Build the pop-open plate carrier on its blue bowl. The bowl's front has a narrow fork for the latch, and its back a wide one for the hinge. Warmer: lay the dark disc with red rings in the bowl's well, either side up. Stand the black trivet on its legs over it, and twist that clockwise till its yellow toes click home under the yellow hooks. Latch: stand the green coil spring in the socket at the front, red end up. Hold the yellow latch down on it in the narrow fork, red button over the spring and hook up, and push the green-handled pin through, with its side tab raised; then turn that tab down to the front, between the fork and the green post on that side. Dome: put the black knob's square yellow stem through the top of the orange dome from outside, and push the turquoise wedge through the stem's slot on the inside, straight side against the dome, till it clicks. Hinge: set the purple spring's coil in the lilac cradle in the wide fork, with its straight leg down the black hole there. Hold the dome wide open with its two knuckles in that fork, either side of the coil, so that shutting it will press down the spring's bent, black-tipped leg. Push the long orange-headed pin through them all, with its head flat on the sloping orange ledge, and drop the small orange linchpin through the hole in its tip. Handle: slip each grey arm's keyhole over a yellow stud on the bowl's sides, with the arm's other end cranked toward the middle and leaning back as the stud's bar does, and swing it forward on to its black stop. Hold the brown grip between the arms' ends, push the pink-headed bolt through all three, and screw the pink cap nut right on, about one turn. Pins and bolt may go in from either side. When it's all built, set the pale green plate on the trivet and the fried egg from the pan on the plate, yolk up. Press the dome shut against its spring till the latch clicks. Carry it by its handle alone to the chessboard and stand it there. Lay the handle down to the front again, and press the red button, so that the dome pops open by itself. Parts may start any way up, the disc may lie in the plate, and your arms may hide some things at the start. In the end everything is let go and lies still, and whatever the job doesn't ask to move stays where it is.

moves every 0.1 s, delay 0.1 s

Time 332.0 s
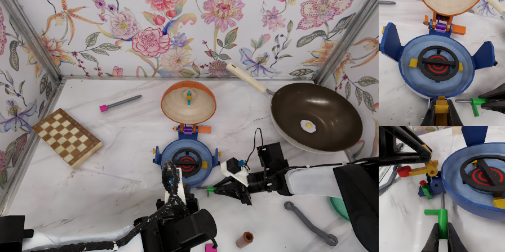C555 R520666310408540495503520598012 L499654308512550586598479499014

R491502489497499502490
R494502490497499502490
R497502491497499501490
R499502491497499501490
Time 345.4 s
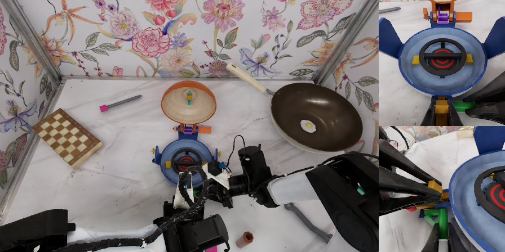C555 R508667307407537494502521598012 L499660308500551586600501499014

R500500502523500498490
R500500502519500499490
R500500502516500499490
R500499501511500499490
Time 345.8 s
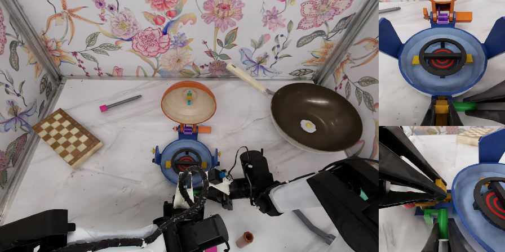C555 R508667307408538502502500600012 L499660308500551586600501499014

R500500501508500499490
R500500501507500499490
R500500501506500499490
R500500501506500499490
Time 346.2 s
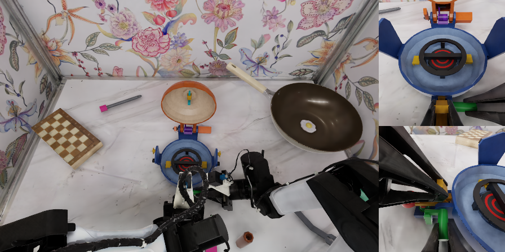C555 R508666307408538503502497600012 L499660308500551586600501499014

R500500501506500499490
R500500501506500499514 L501500500500500500514
R500500501506500499509 L501500501500500500507
R500500501505500499507 L500500501500500500505
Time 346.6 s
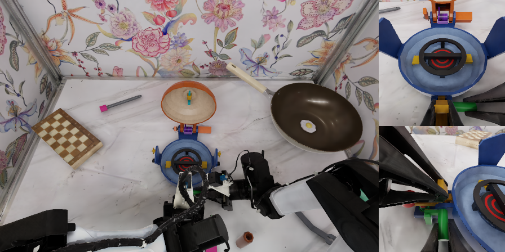C555 R507666307408538503501495600018 L499661308501552585600501499019

R503499505 L500496503
R503499505 L500494504504499500500
R502498503 L499494504504498499500
R502498502 L500494504504498499500
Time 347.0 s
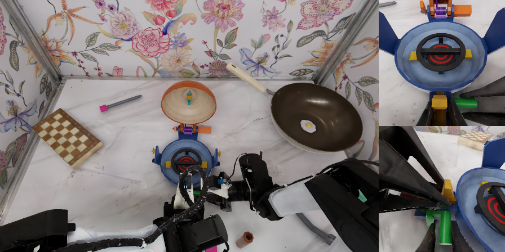C555 R507667306408539504500491600021 L500662307501554584600501498021

R504498503 L500491500503499499500
R507497504 L502489496
R508497502 L502486492
R507497498 L501483490
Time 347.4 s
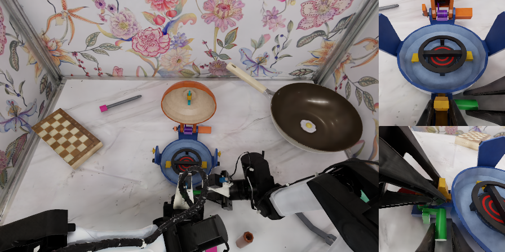C555 R508666308408539506502490600021 L499661307500553585600502498021

R507497497498499500507 L502479488500506502513
R508497497498499500507 L502475489498513504513
R509497496 L502476487496519507507
R509498494497498500500 L501483485494523510500
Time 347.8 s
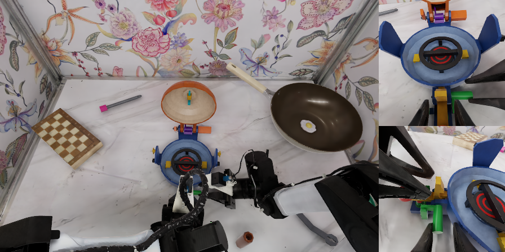C555 R510665309408539507503489599027 L499657304504553585600505492033

R509498494497498500500 L502489483492524512500
R509498493497498500500 L503492483492525513500
R509498491496498500500 L503492481492526513500
R510498491495498501500 L501494480491527514500
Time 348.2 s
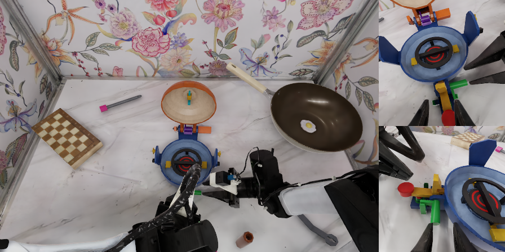C555 R513664309408539509504489599027 L499653300515558580595514472033

R510497491494500501500 L501495478491527514500
R511497491493502501500 L500496478491527514500
R510496491492504501500 L499497478491527514500
R510494493491505502500 L498498478491527514500
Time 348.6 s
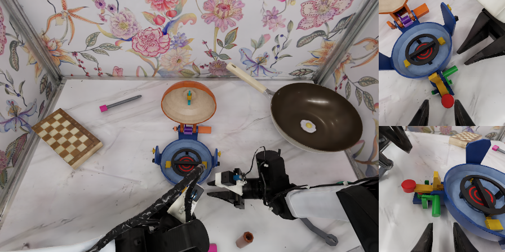C555 R517662308409539511508490599027 L499650294526567569581524446033

R510493495489507502500 L498498477491527514500
R511492496488509502500 L499496476491527513500
R511490496487511501500 L500495476491527512500
R511489497486513501500 L502491477491527510500
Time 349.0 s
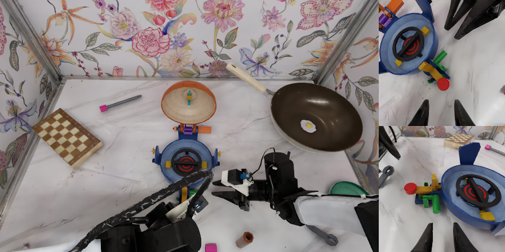C555 R520658308409537517516495599027 L497652288529577557561531427033

R510486498484515501500 L503490477491527509500
R509485499482517501500 L503491476491527509500
R507482501480520501500 L502492476491527509500
R505479501478523501500 L502493476491527509500
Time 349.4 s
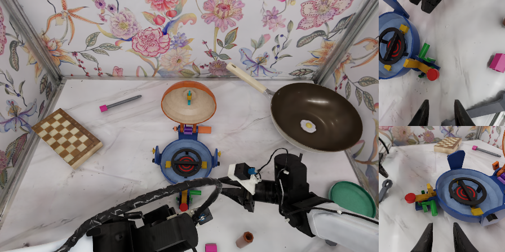C555 R523650309411536528531502595027 L497652282530585543538531413033

R501477502476525501500 L501494476491527509500
R498475505475526501500 L501495475491527509500
R496472510476527502500 L501498476490527510500
R496471512476528501500 L500502476490526510500
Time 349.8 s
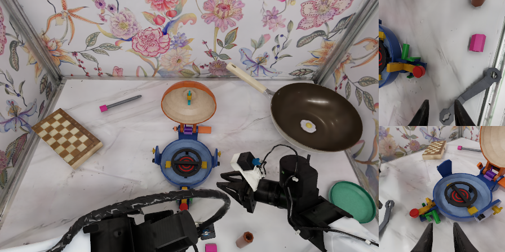C555 R522639309417539539549517586027 L496652276529591530512527405033

R494471511477529501500 L500504478490526510500
R494470511477530501500 L499505478490526510500
R494471511478530501500 L500505480490526510500
R495473512479531501500 L501506481490526510500
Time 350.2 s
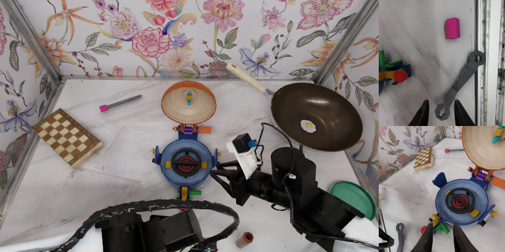C555 R517627310425545549565533569027 L494656271521596517486520403033

R494476512479531500500 L501508483489526509500
R495482512480530500500 L501508485489525509500
R500491510485524499500 L501504488491519505500
R503494508486523499500 L502501489492518504500
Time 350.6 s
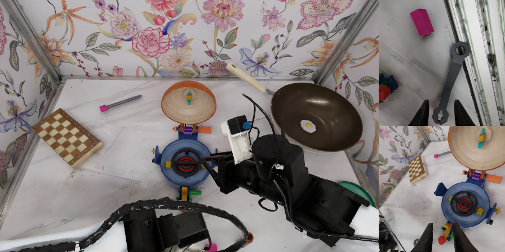C555 R513618312436551557576542549027 L494661269512599508466512407033

R502495506487521499500 L502499490492517504500
R498490506489519499500 L503499491492516504500
R500492505492515500500 L503499492492512503500
R502494505492515499500 L502498492493508501500
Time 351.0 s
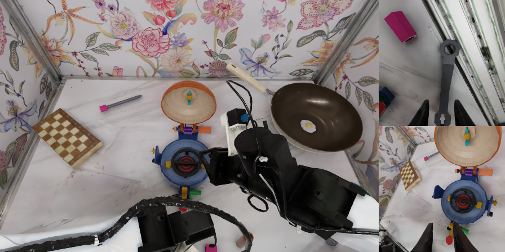C555 R512615313445558561583547530027 L493663268507600503451505413033

R501496504492515499500 L503497493494504500500
R498494504492515500500 L503497493495502499500
R498494503492515500500 L504497494495501498500
R501495503490518500500 L504496494495501498500
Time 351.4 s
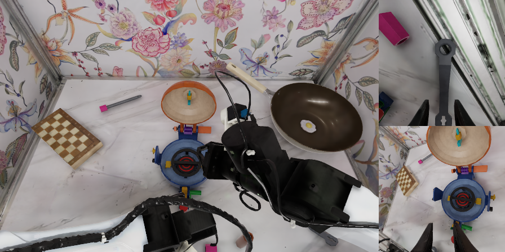C555 R511613314452562562586549517027 L493664267505600501447503415033

R501495503488522500500 L503496493495501498500
R503498502490518499500 L503496493495500498500
R505502501493513498500 L503496493495500498500
R507505500496508497500 L503496493495500498500
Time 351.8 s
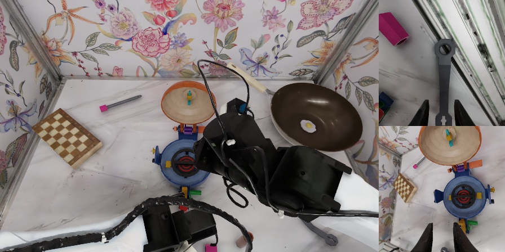C555 R510611314461568562586551498027 L493664267505600500447503415033

R505503500498505498500 L503496495496500498500
R502501502499504498500 L503496496497500499500
R501499502500503498500 L502497498
L502498499
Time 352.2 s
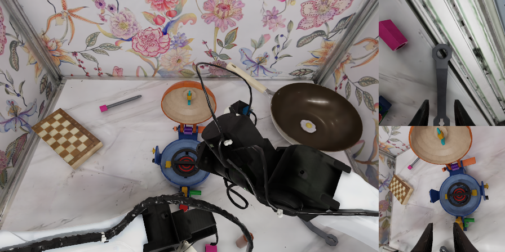C555 R511612314464570562587550494027 L494663266506600497447501415033

L500500500
hold
hold
hold
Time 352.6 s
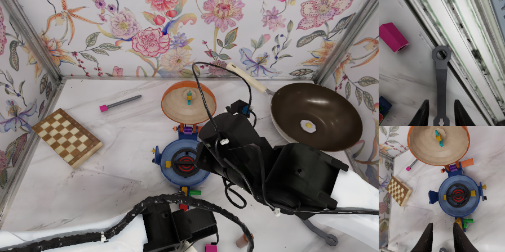C555 R511612315466570563587549493027 L494663265507600496447501415033

hold
L508508502501500496500
L515514502502501494500
L515515502502501494500
L508520499501501497500
L502520497
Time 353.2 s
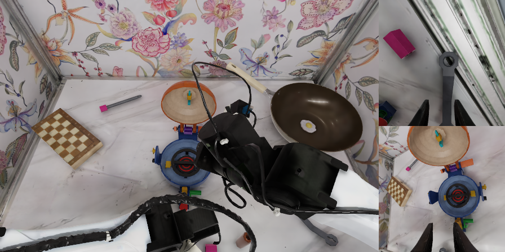C555 R511612315466570563587548493027 L497665266510599498447504415033

L499519497
L498518496500500501500
L499515496
L498515496499500502500
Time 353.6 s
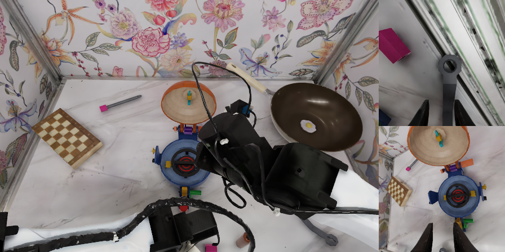C555 R511612315466570563587548493027 L497669266510599498447504415033

L496512496
L495512496
L494512495499500502500
L492512494
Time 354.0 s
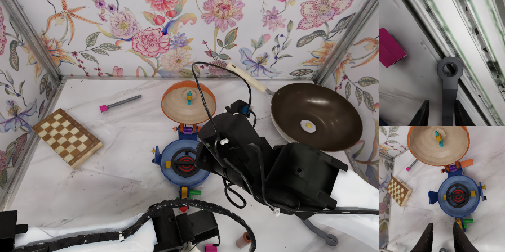C555 R511612315466570563587548493027 L497671266509600497447503415033

L491512494499501503500
L491512494499500503500
L491512494499500503500
L491512494499500503500
L491512494499500503500
L491512494499500503500
L491512494499500503500
L491512494499500503500
L491512494499500503500
L491512494499500503500
L491512494499501503500
L491512494499500503500
L491512494499500503500
L491512494499500503500
L489515493499500503500
L487517492499501503500
L486519491499501504500
L484521490499501504500
L483524490499500505500
L485520491499500505500
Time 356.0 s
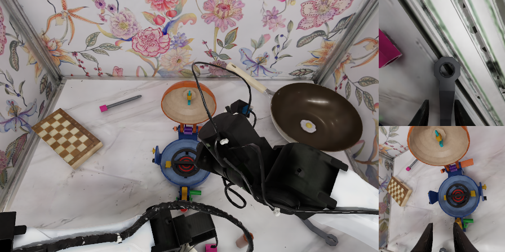C555 R511612315466570563587549493027 L495673265509600497446502416033

L496510496
L495509496
L496509496
L496510496
L495510496500500501466
L495510496500500501466
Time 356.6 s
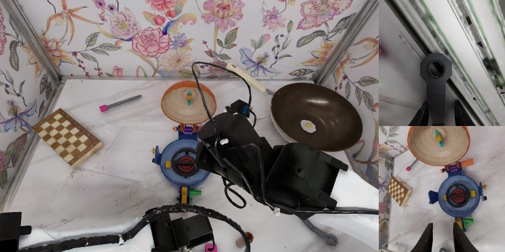C555 R511612315466570563587549493027 L494674265508600497446501416015

L494510496500500502486
L494510496500500502486
L494510496499500502485
L494510496
L494510496
L494509496
L494510496
L494510496
L494509496
L494509496
L494510496
L494510496
L494510496
L494509496
L494510496
L494509496
L491498500
L488486503499499502490
L486475508497495495490
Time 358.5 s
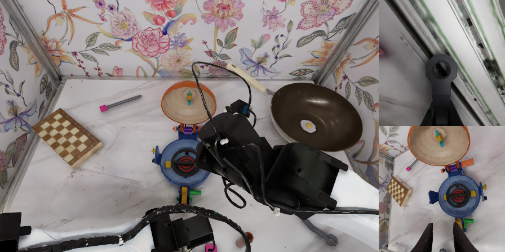C555 R511612315466570563587549493027 L494674265507600497446501416015

L486463513494492488490
L489458518492490482490
L489461517491490480490
L490468517489491481490
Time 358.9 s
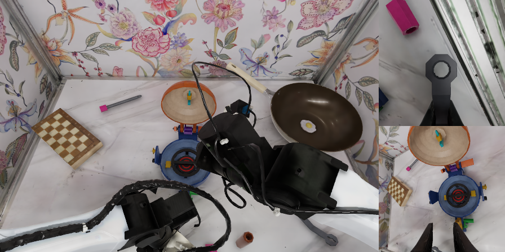C555 R511612315466570563587549493027 L490662273523597494458504409015

L491471517489492480490
L495471519489492479490
L498470520489493477490
L502469522490493476490
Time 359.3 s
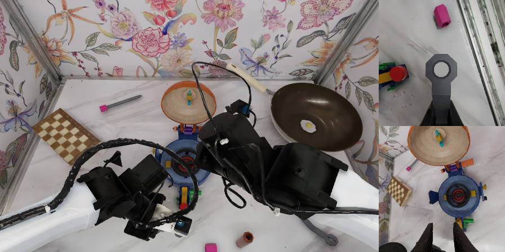C555 R511612315466570563587549493027 L486656281538592490472501404015

L506467525491493475490
L511465529492493474490
L513466531492493474490
L516469532492492474490
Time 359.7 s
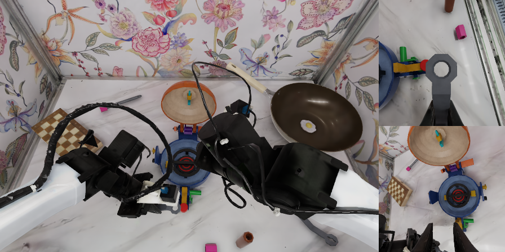C555 R511612315466570563587549493027 L485648292560579487486495401015

L518469534493492473490
L522469535494491472490
L524469538494490472490
L528469538494489472490
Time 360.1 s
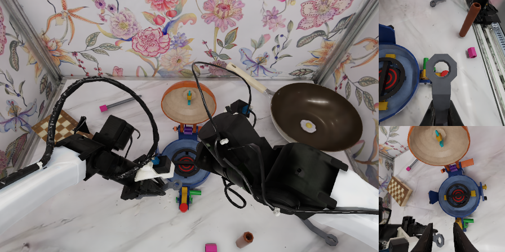C555 R511612315466570563587549493027 L488644301574566488495489401015

L531469538494488472490
L533470535494489473490
L532474528494490476490
L529478522495493479490
